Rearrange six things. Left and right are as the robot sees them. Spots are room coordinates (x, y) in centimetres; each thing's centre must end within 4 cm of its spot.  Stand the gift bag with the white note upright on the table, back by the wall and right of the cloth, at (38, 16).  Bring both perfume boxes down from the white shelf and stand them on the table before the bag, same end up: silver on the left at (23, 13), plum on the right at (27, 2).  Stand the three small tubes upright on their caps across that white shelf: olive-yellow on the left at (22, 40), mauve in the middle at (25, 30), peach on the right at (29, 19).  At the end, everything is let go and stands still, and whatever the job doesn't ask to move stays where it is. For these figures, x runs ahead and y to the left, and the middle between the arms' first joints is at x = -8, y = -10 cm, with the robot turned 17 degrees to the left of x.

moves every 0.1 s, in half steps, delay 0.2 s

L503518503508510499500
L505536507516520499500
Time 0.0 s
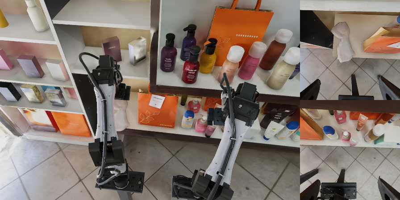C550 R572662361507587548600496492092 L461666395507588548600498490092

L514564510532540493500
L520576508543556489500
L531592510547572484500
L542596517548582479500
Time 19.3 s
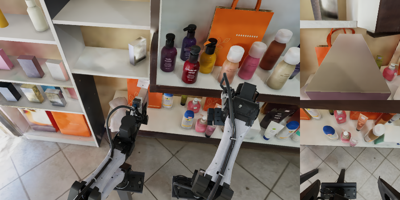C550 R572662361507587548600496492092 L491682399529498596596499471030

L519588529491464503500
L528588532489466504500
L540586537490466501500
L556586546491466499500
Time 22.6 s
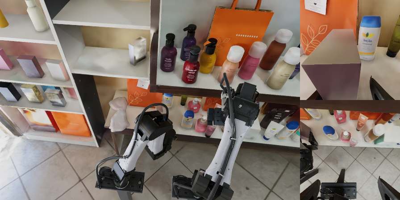C550 R572662361507587548600496492092 L515727407497512599600502503062

L475456445494512494500
L468450450492512496500
L460426463497510491500
L452418470498508488500
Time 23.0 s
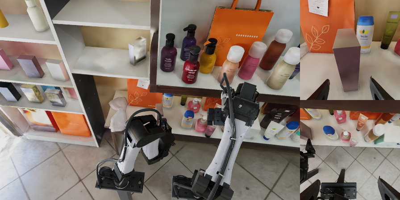C550 R572662361507587548600496492092 L512722397503516599600504497062

L441416482499508490500
L437414490501510491500
L430412499502514493500
L430412501499520498500
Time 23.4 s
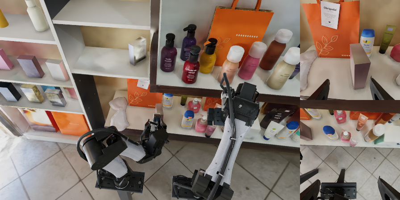C550 R572662361507587548600496492092 L504708393507518598600501493062

L437402507499526498506
L450382513502534495506
L465376514505540496505
L480384509504546499500
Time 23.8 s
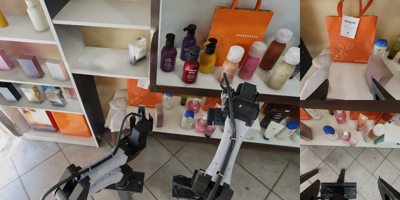C550 R572662361507587548600496492092 L487694394507521598600500493066

L494386506504552501500
L498378505506556500500
L501366510506560500500
L505360513506564500500
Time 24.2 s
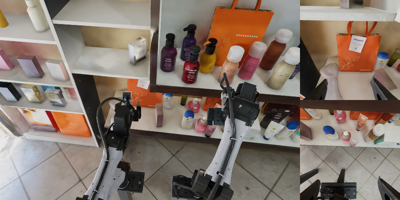C550 R572662361507587548600496492092 L475676397515521597599498485069

L511358526508564499500
L514362535511564500500
L527398565511552500500
L533430588511540500500
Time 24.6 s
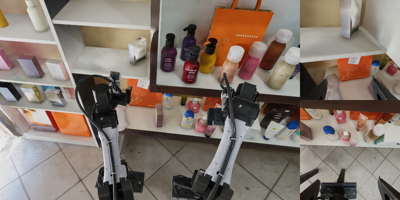C550 R572662361507587548600496492092 L469654404535521591594496465069

L531464614506526500500
L527472626506516500500
L521476603504510501500
L514484576
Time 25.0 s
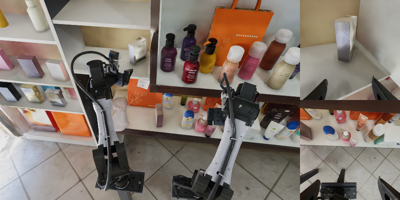C550 R572662361507587548600496492092 L471646421550519584586496450069

L506480536
L504476511506498500500
L500478500
L501480497
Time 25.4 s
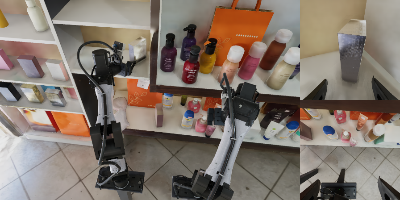C550 R572662361507587548600496492092 L474646436554520582584496446069

L501482497
L501482497
L501484497
L501488497
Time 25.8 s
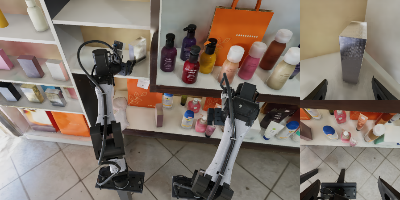C550 R572662361507587548600496492092 L474645437553519582584497446069

L501492497
L501496497
L501496497
L501498497
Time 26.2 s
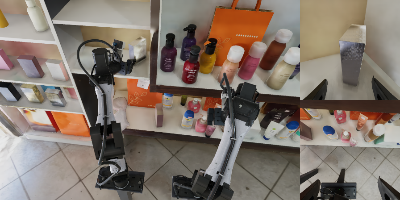C550 R572662361507587548600496492092 L474643437553518583584497446069

L501498497
L501498497
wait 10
L509500514
L520496527
L533494546
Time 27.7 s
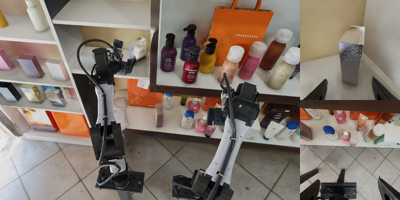C550 R572662361507587548600496492092 L474643437553518583584497446069

L537502563
L530516568494498500500
L522520564493496498500
L515518554496496499500
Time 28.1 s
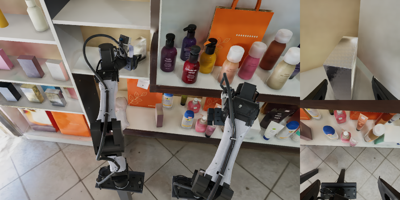C550 R572662361507587548600496492092 L481639442555516582583499444069

L512514547
L506514534
L500516525
L498516520496498499495
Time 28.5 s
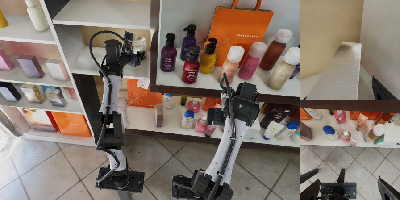C550 R572662361507587548600496492092 L485640448555516582583499445069

L498516520496498499495
L500516519496498499492
L500518519494500500492
L499518515496500499492
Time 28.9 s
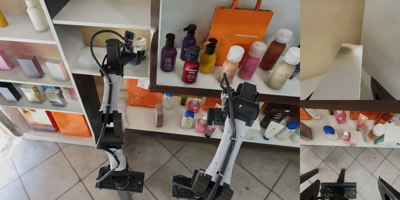C550 R572662361507587548600496492092 L485639449554516582584499445064

L500512511496500499492
L499514509496500499492
L498512507496500499492
L499510504496500499492
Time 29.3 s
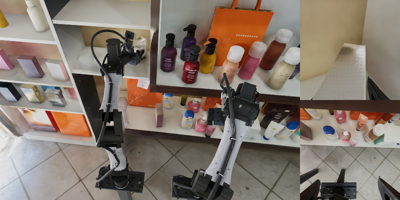C550 R572662361507587548600496492092 L485640450554517582584498445052

L499506503498500501492
L500502500500500500492
L500502500500500500492
L500502500500500500492
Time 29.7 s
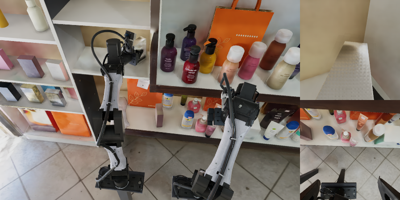C550 R572662361507587548600496492092 L485641451554518582584498446042

L500502500500500500492
L500502500500500500492
L500502500500500500492
L500502500500500500492
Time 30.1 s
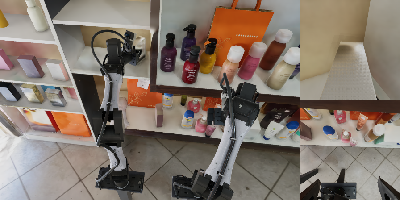C550 R572662361507587548600496492092 L485641451554518583584498446033

L500502500500500500492
L500502500500500500495
L500504500500500500495
L499486498500500500506
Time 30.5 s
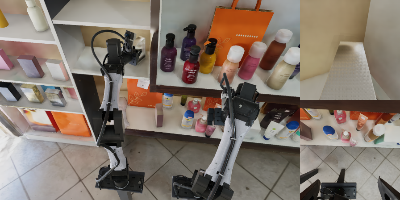C550 R572662361507587548600496492092 L485641451553518583584498446030

L499470496
L496460476507500495500
L492452454516500492500
L489448413522500490500
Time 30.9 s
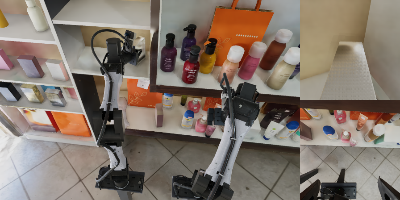C550 R572662361507587548600496492092 L485641451553519582584497446030

L487442371523500488500
L483440341520502491500
L484444332516504492500
L485462323510506499500
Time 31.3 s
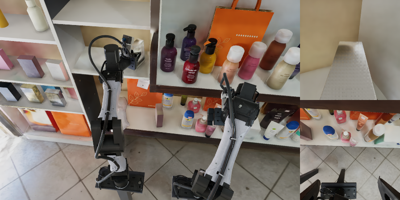C550 R572662361507587548600496492092 L483639440553512584585496447030

L488486320501510502500
L493522346498512505500
L500544373503514508500
L508592414503514509500
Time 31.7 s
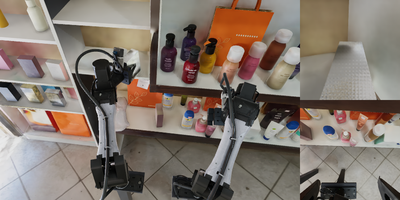C550 R572662361507587548600496492092 L479636413553510584585494448030

L509628446501512508500
L512652475503512508500
L509658490504510505500
L517660505504508505500
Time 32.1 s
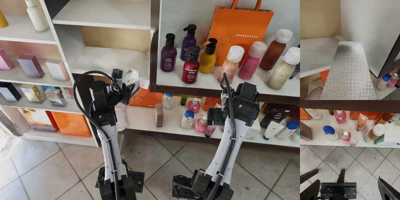C550 R572662361507587548600496492092 L478649400556512582583494445030

L520658516501506504500
L526652531499506504500
L526650544495504504500
L525642546492500503500
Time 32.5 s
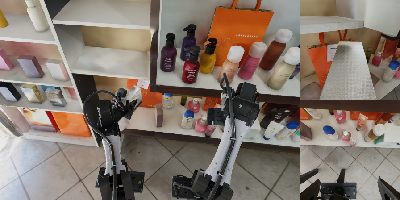C550 R572662361507587548600496492092 L481679402559510580580498441030

L521636543491498503500
L518622540492498503500
L516622541491498503500
L512610530491498503500
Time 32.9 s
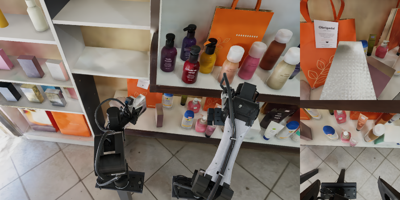C550 R572662361507587548600496492092 L486703411562512578579499438030

L507592521491498505500
L502554512
L501528510
L501506508508500504500
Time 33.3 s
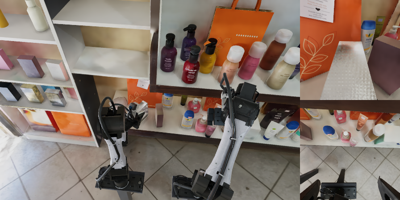C550 R572662361507587548600496492092 L488720415561518577579495438030

L501506508508500504500
L500506506
L500506506
L499506504
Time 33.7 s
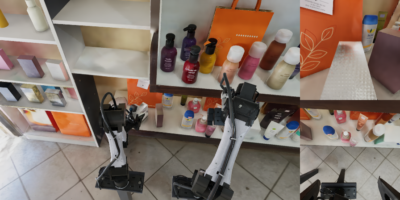C550 R572662361507587548600496492092 L488725416561517577579496439030

L499506504
L499506504
L499506504
L499504504
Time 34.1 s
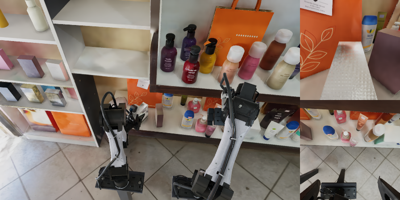C550 R572662361507587548600496492092 L488725416561517577579496438030

L499504503
L498504501
L498504501
L498504501
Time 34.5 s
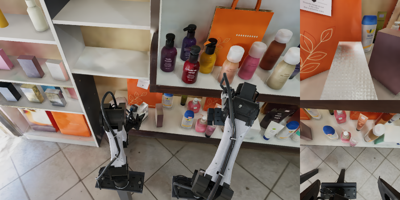C550 R572662361507587548600496492092 L488725416562517577578498438030

hold
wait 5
L498502501497498499534
L497502499498498501534
L499492498502500499518
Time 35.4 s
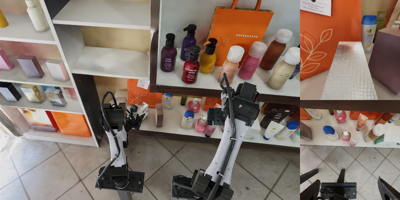C550 R572662361507587548600496492092 L488725416561517577579498438037

L503486497506504498500
L496484482504504499500
L486484471504504499500
L477482453502506499500
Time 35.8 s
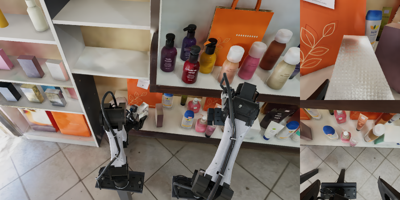C550 R572662361507587548600496492092 L487727417559519578580497440063

L469480441503506501500
L471476434501510504500
L475478428499512504500
L487470433501514508500
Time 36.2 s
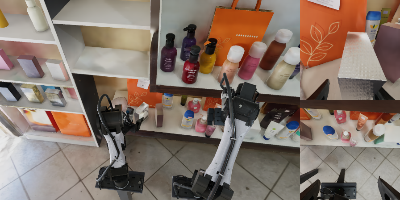C550 R572662361507587548600496492092 L482726411558521579581495442063

L498468435501514510500
L514464442503516514500
L524466447503514516500
L550466449502512518500
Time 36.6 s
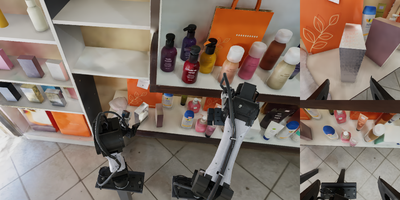C550 R572662361507587548600496492092 L478724401559529575580491441063

L571466450500510519500
L593474457500506517500
L599484468498498511500
L607502478495492504500
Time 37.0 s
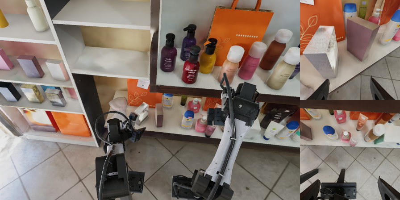C550 R572662361507587548600496492092 L486720392563536569575494434063

L606514488494484500500
L599526499496480495500
L591538506495478493500
L586542515499480492495
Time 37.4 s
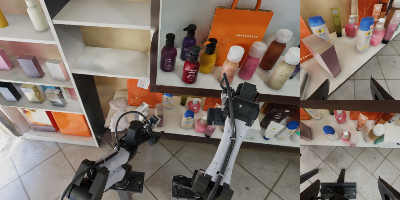C550 R572662361507587548600496492092 L514715385571534562565501424063

L586544517501484491495
L602536524508490487500
L616532527511496483500
L619530514511498483500
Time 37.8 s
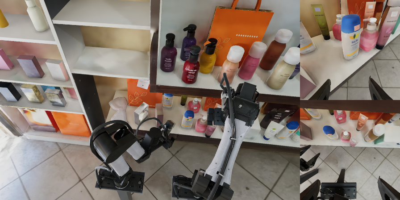C550 R572662361507587548600496492092 L533722384571530563566500425059

L619522496511500483500
L616494485513494483500
L610476483513488483500
L582460493512482481500
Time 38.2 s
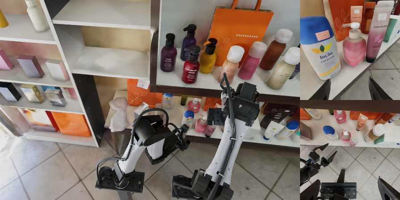C550 R572662361507587548600496492092 L555727385576519563564500423059

L554462502510480486500
L519480512506484492500
L504492511501488497500
L496502508500494500500
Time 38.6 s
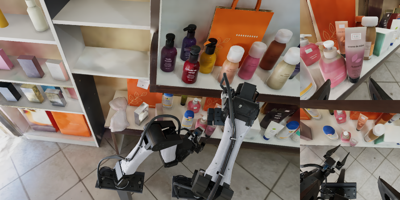C550 R572662361507587548600496492092 L570722382574507567567500426059

L499500504
hold
hold
L517486500504496494500
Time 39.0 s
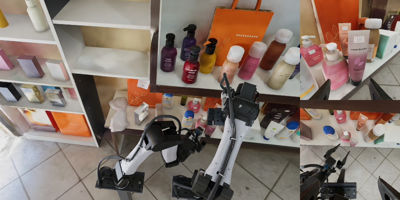C550 R572662361507587548600496492092 L570721383572507569570500428059

L529470498509492490500
L544454506513488489500
L551446518513486489500
L545458533509488495500
L537478538504492501500
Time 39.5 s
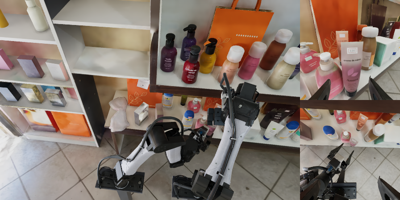C550 R572662361507587548600496492092 L576716383569499572572498431059

L528496537503496503500
L523502534
L512506528
L506504517
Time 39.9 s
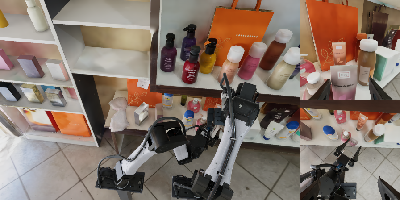C550 R572662361507587548600496492092 L583711387567496574574498433059

L505502509501500504495
L505502507501502504495
L503502508501502504494
L502504506501502504494
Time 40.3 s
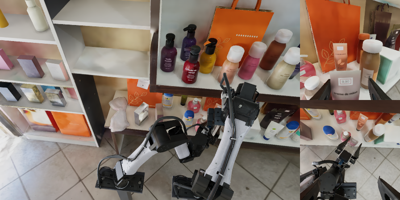C550 R572662361507587548600496492092 L584712390566496575575498434056

L502502506501502504494
L501502504501502502494
L503502503501502502494
L503500501500502500494
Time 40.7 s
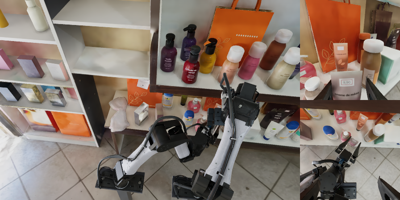C550 R572662361507587548600496492092 L584712390565496576576499434048

L502500499500502500494
L502502499500500500494
L500502500500500500494
L500502500500500500495
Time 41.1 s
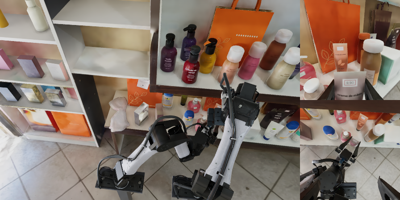C550 R572662361507587548600496492092 L584712391566496575575500434041

L499502498500500500495
L499500498500500500507
L501490491
L503482484
L512474473501506497500
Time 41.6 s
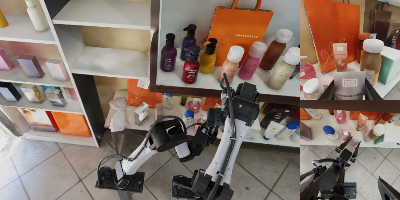C550 R572662361507587548600496492092 L585712391566496575575500434041

L515470465505512496500
L528468446507528491500
L537466430509542488500
L527480427507550489500
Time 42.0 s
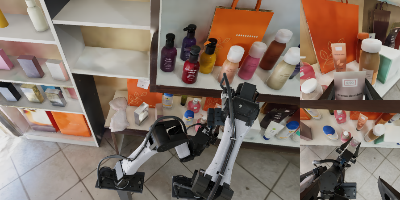C550 R572662361507587548600496492092 L585712390567496574575501433041

L517504428505552496500
L488534441498548507500
L461556456491542516500
L424566482484530522500
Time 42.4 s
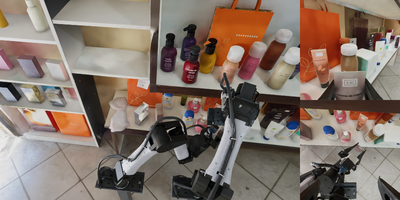C550 R572662361507587548600496492092 L591710380583490556556500417041

L402550498484520520500
L389506505487512511500
L387468505492508501500
L387430503497506492500
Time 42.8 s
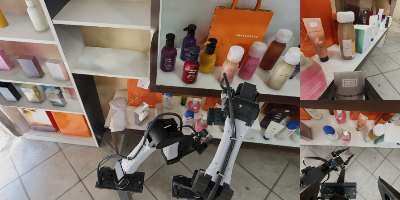C550 R572662361507587548600496492092 L577726378589511544544502410041

L384414500500504489500
L384394494503504490500
L382390490502502493500
L387384491504502492500
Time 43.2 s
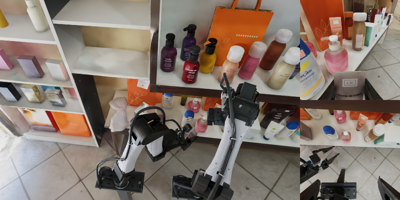C550 R572662361507587548600496492092 L556720381589515544545499411041

L392380493509500488500
L387380497512496485500
L379380500514494485500
L374382502514490487500
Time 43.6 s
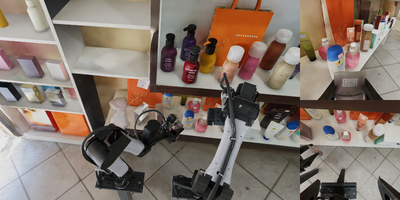C550 R572662361507587548600496492092 L536704383586516548549496413041

L375380499516492486500
L382360503521492486500
L386350502521496488500
L398350504521496493500
